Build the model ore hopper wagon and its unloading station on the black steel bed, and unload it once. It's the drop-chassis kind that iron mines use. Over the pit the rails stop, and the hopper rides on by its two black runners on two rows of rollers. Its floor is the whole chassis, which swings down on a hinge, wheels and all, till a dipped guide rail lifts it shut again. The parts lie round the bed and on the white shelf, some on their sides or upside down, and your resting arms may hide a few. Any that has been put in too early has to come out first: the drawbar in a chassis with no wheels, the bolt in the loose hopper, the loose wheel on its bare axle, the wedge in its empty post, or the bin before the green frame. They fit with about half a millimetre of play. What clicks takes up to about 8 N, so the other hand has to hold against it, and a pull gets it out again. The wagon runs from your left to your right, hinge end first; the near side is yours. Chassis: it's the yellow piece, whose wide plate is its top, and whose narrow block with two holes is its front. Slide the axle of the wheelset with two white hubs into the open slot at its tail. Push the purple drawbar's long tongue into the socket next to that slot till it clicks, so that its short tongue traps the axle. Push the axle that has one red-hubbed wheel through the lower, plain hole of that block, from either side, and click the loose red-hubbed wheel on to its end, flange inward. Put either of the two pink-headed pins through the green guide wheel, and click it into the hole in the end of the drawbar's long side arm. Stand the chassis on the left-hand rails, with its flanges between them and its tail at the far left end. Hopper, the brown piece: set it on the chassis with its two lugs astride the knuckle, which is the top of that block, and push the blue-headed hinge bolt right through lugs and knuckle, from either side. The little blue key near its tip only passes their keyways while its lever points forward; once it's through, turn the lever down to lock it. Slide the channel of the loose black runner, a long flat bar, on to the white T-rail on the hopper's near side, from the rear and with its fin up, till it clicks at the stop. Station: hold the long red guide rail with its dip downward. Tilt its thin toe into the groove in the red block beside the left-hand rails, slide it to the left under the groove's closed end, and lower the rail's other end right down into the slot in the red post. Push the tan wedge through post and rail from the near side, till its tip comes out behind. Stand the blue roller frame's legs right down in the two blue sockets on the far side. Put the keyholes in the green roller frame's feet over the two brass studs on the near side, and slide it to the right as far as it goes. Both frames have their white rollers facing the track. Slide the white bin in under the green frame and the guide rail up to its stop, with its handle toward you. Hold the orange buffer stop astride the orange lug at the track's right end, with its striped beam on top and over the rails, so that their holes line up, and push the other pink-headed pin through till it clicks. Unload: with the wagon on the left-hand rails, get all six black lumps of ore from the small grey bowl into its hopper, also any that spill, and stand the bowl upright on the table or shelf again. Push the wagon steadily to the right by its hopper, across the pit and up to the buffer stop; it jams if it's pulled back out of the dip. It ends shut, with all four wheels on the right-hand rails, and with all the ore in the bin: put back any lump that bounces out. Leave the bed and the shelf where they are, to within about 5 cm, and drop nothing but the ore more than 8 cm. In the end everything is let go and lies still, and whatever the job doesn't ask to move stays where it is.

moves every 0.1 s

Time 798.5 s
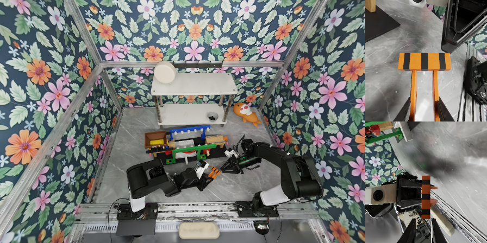C551 R560700326415548480552582476020 L548710320588539528546449427030

R493505499
R493504498
R493504498
R493504499
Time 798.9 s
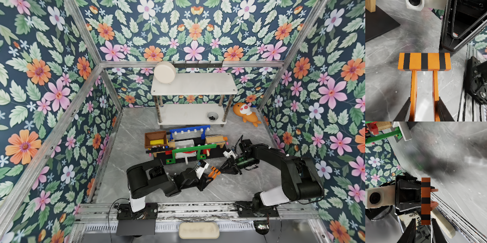C551 R558701325415548480552582475020 L548710320588539528546449427030

R493504500
R494504498
R494504496501501501500
R496504496500500501500
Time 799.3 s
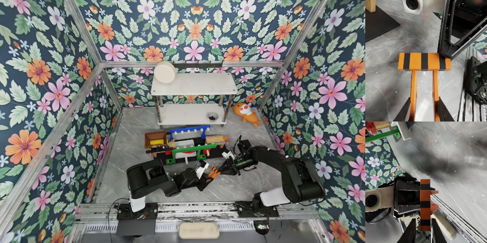C551 R556702324415548480552582475020 L548710320588539528546449427030

R497504498
R498503500
R498504500
R498504499
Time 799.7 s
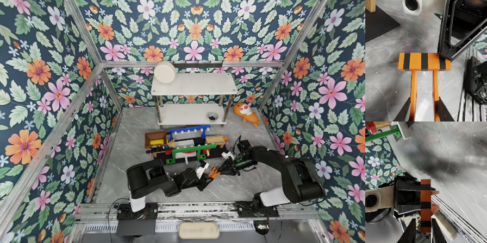C551 R556702324414547480551582475020 L548710320588539528546449427030

R498503499
R499503499
R499503499
R499503499
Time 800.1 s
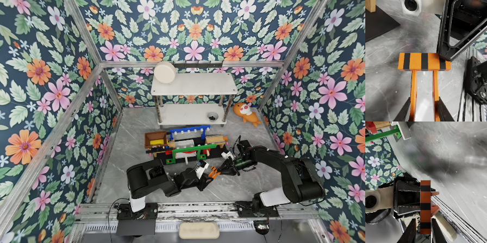C551 R556702324414547480551582475020 L548710320588539528546449427030

R500502499
hold
hold
hold
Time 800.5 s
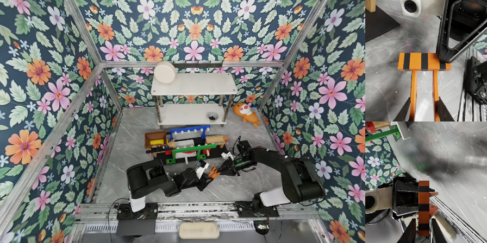C551 R556703324414547480551582475020 L548710320588539528546449427030

R500500500499500499480
R500500500499500499480
R500499500499500500489
R500500500499500500489
R500500499499500500489
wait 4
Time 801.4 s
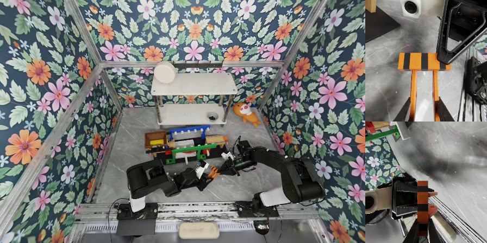C551 R556703324414548480551582475012 L548710320588539528546449427030

L500500500500500500523
L500500500500500500523
L492500496500501501517
L486500494499501502500
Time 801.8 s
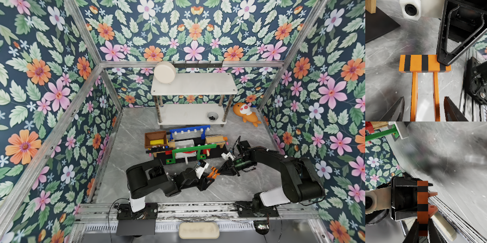C551 R556703324415548479552582474012 L547709320588538528545449427051

L481501491498501503500
L484505493498501504500
L481503494498500503500
L477499494499500502500
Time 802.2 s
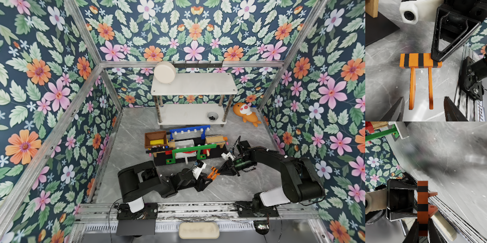C551 R556703324414547479552582474012 L543706318589537528545449426051

L479500494
L487503496
L494510497498500504500
L494514497497500505500
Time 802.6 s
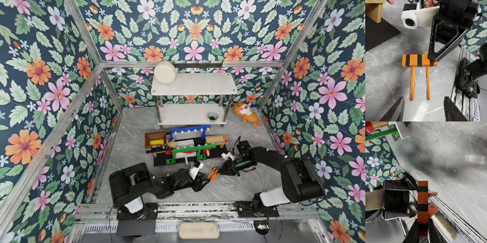C551 R556703324414547479552582474012 L540703317589534529544449426051

L494514497497500505500
L494513497498500504500
L495511498498500503500
L496508499
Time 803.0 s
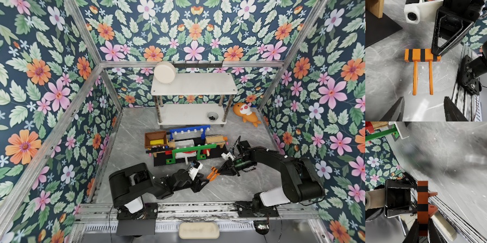C551 R556703324414547479552582474012 L539705317588537529545450426051

L499505499
L499505500
L499504500
L499503500
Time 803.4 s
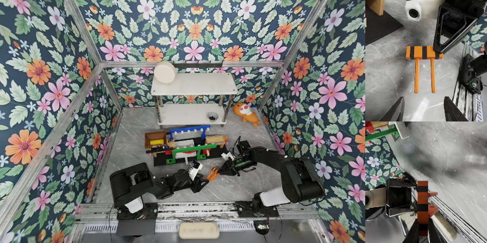C551 R556703324414547479552582474012 L539706317588538528546450427051

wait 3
R508497509505501494490
R515494517510501489490
R522492523515501484490 L500499503502499501500
R527492524517501480490 L499499506504498502500
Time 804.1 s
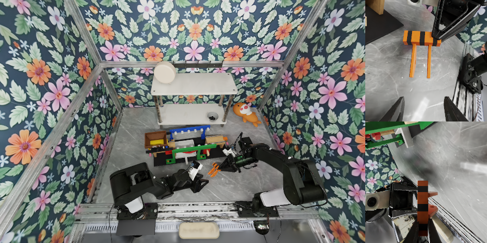C551 R558700329417554485556581482012 L539706317588539528546450427051

R529496521516500477490 L507496513512498503478
R530498519515500476490 L516493520519497505478
R532499520515500475490 L524489527524496505488
R533498521515501475490 L529482531527496505500
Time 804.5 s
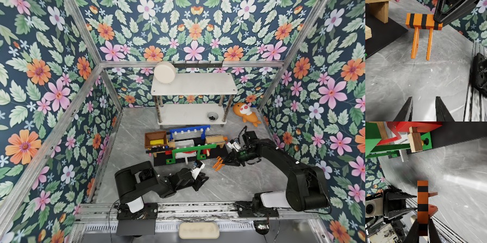C551 R564697336428569496569572493012 L542707322585539535549463422030

R534497522516501475490 L528480531529496506500
R534496523516501475490 L527481530529495507500
R534495524517501475490 L526483529529495508500
R535494526517502475490 L525485528528494509500
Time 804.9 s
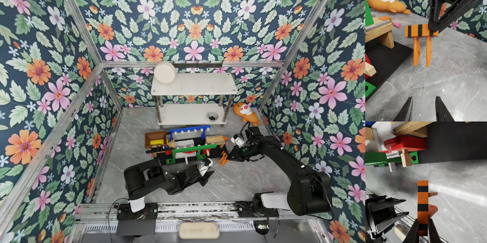C551 R571695342442581507581558503012 L550705329581535546553487416030

R535493527518502475490 L524484528528494509500
R534492528519501475490 L524482528528493510500
R535490530520501475490 L524482528527493510500
R535488533521502474490 L523482527527492510500
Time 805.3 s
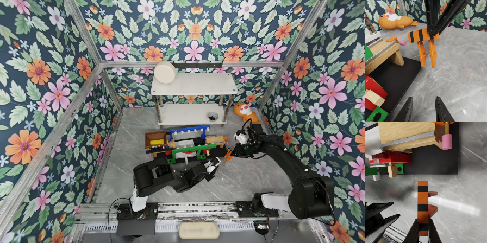C551 R578694348458589518591541510012 L557703337576531557556513418030

R536486536522502474490 L522484526526492512500
R537485539522503474490 L521485524526491512500
R534484539521503477490 L520484524525491512500
R530483538520503479490 L519484523525491513500
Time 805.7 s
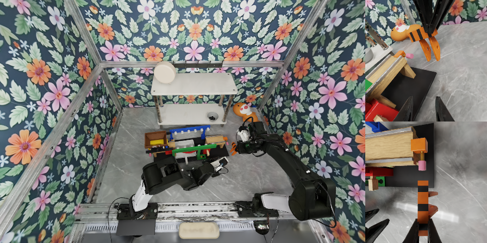C551 R585693355474591532596522514012 L563703344569527568557538427030

R526482537520503481490 L518484522524490513500
R524482536519503483490 L518484521524490513500
R520482538518503485490 L518485520523489514500
R518483540518502487490 L516485519522489514500
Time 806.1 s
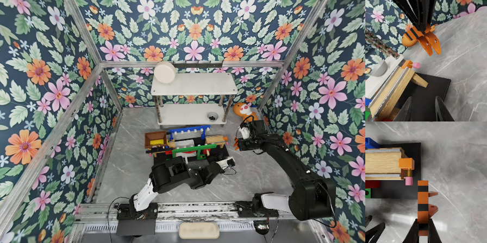C551 R589691361484589542598510516012 L568703350560521577553561442030

R511488543515502490490 L515485518521488515500
R506491545512502493490 L514486517521487515500
R504498545507502494490 L513488515520487516500
R504503543504502495490 L511490513518487516500
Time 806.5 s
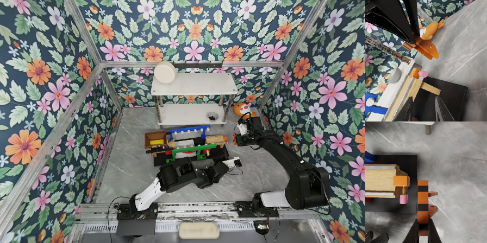C551 R589693370486589544598507517012 L573703355549516586546579459030

R505500533504502495490 L506490509513490511500
R506496523506502495490 L506489508513489511500
R507490516507502495490 L507490509513488512500
R507488515508502495490 L510492509514487515500
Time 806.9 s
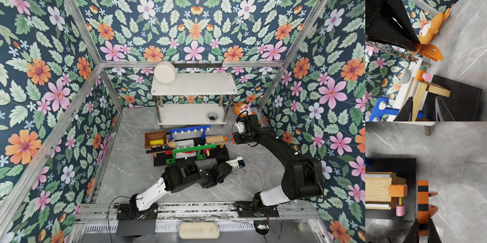C551 R589696374487590542598507517012 L575704359540511591536589473030

R507488515507502495490 L509494508514486517500
R507488515507502495490 L506496506513485518500
R506489513507502496490 L505497505512484518500
R505494509505502497490 L503498504510484518500
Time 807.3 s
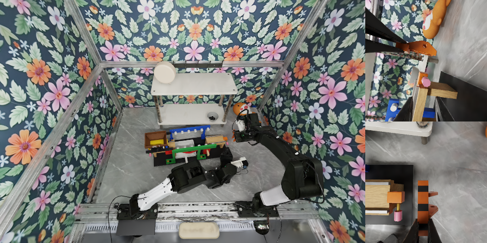C551 R590693377490588547599503516012 L578706361527506596520597488030

R503498504502501498490 L502498503509485518500
L500496501507487514500
L501497500505490511500
L503497498504492508500
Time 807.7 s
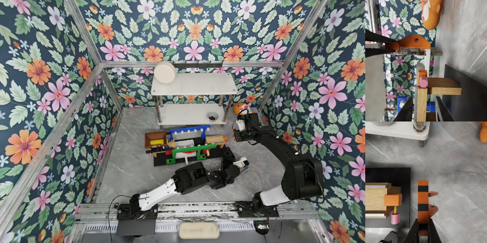C551 R591693378492587548599501515012 L578708363516504599504600496030

L506498498504493507500
L507498497504494505500
L505497496503495503500
L503495496501497501500
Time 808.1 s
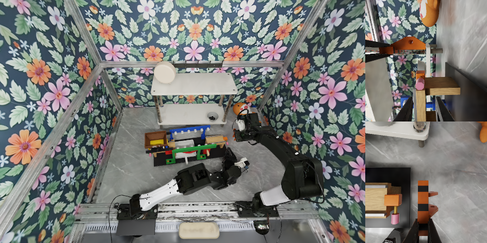C551 R591693378492587548599501515012 L579709363512502599497600498030

L502493496
L503492497501498498500
L503492497501498498500
L504493497
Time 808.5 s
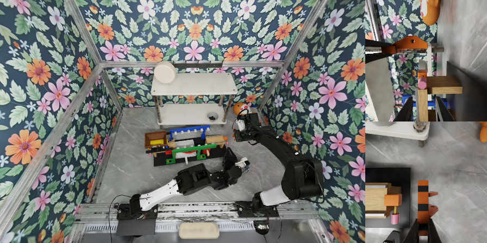C551 R591693378492587548599501515012 L579708363510501599497600499030

L503496498
hold
L499502500
L499503501
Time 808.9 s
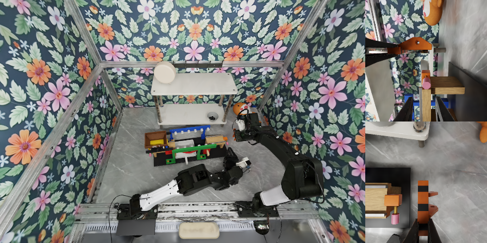C551 R591693378491587548599501515012 L580707362510501600498600500030

L500502501
L500502501
hold
hold
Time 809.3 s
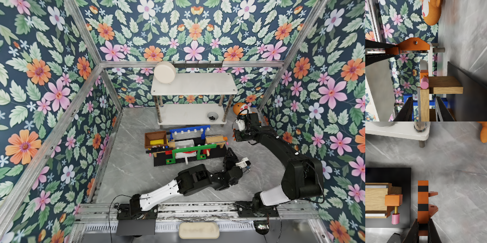C551 R590693378491587548599502515012 L579707362510501600498600499030

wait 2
L499500506500501499500
L498500512
L498499515
L498499518500501498500
L500499517
L503500514
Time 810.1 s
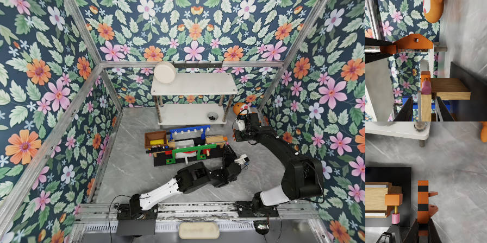C551 R590693378491587548599502515012 L578707367509500600499600500030

L504502511
L505503509
L504504508
L503504509
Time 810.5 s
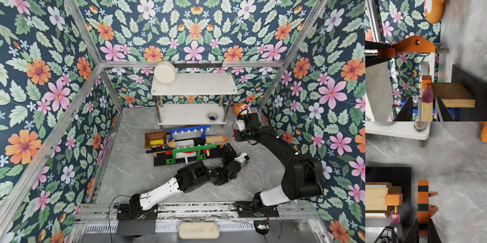C551 R590693378491587548599502515012 L579706370509500600500600500030

L503504509
L503504508
L503504506
L503503503
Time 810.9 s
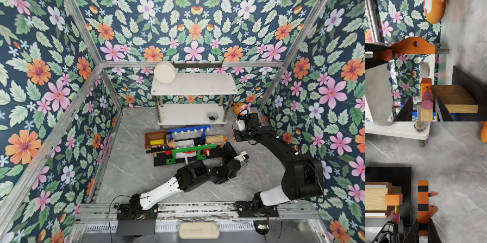C551 R590693378491587548599502515012 L579706371509500600500600500030

L503503502
L502503502
L502503502
L502502502
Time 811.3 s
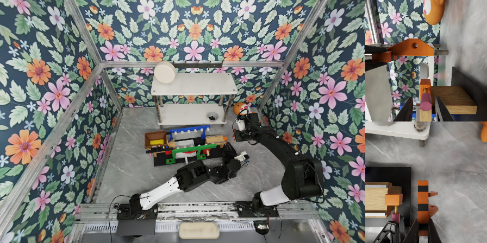C551 R590693378491587548599502515012 L579707372510500599499600500030

L501502501
hold
hold
hold
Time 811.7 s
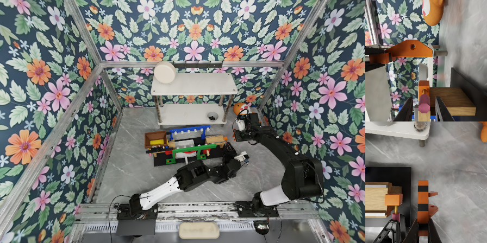C551 R590693378491587548599502515012 L580707372511501599500600499030

hold
L500500500500500500469
L500500500500500500469
L500500500500500500488
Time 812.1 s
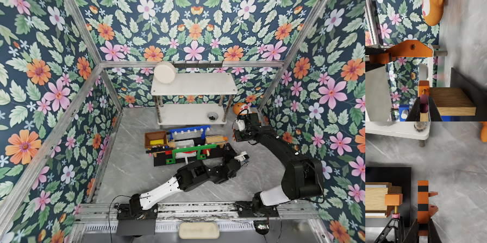C551 R590693378491587548599502515012 L580707372511501599500600499012

L500500500500500500489
L500500500500500500489
hold
R498501500 L501500495
R496502499 L503500490
R495502499 L503500487
R495503499 L501500487
R496504499 L502500483
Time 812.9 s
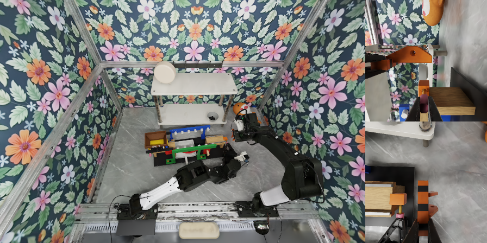C551 R588693377490587548598502517012 L580707371511501599499600499012

R497505499 L502500481
R497506500 L502500478
R497507499 L502500477
R497508500500503499490 L502500476
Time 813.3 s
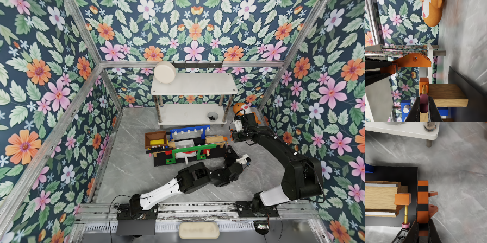C551 R586693377490587548598502518012 L582707366511501599499600499012

R498508500500503499490 L500500477
R500508500500503499490 L497499483
R500508499500503499490 L495498490
R499509499 L493497495
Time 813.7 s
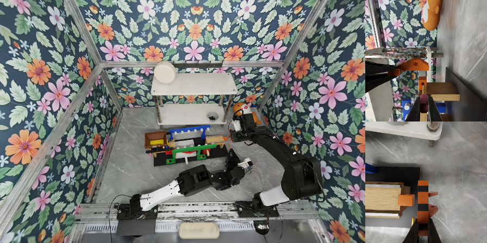C551 R584693377489587548598502518012 L583708362513501599499600499012

R499509499 L493497497
R499510498 L494497497
R500511498 L494497497
R500511498 L495496497
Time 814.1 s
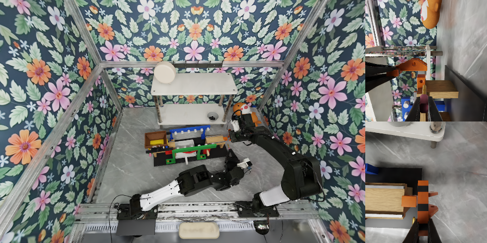C551 R583693377489587548598502518012 L582709362511501599499600499012

R500512497 L498494497
R500512497 L500492498
R500512497 L501491498
R500511498 L501491499
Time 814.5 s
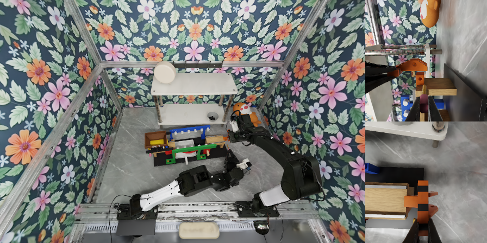C551 R581694377489587548598502518012 L581710361511501599499600499012

R501510498 L501492500
R502510498 L501492501
R504510498 L501492501
R504510498 L501494501
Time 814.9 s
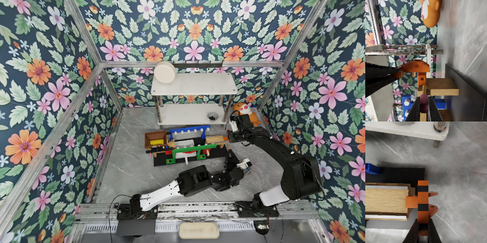C551 R581694377489587548598502518012 L581708361511501599499600499012

R504510498 L501496500
R504510498
R503508498
R502504499
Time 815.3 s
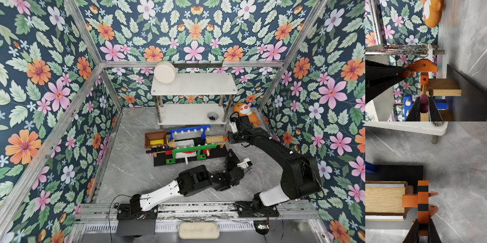C551 R582697376491588548599501516012 L581707361511501599500600499012

hold
hold
hold
hold
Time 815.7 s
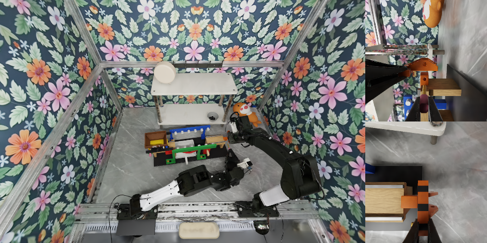C551 R582697376491587548599501515012 L581707361511501599500600499012

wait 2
R501499498500507500490
R501499497500514499490
R496499497500515500490
R493499496500513501490
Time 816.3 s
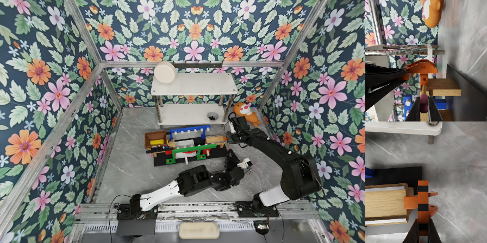C551 R580697376496587549600501507012 L581707361511501599499600499012

R495500496500509501490
R498500497499507500490
R500500498499504499490
R500500498499503499490
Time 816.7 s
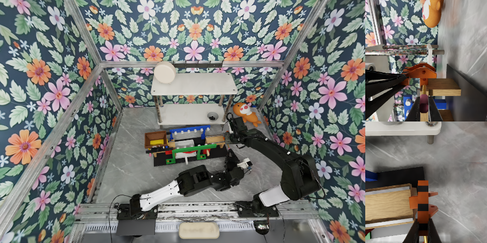C551 R578696375497586550600502501012 L581708361511501599499600499012

hold
R501501498
R502501500
R503501501
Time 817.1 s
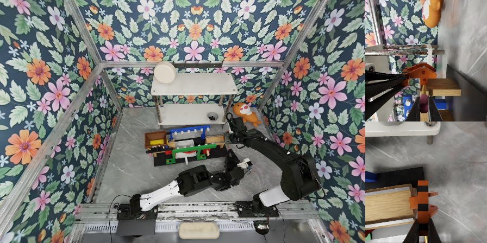C551 R578696375498586551600502500012 L581708361511501599499600499012

R503501502
R503500503
R502499504
R501497505
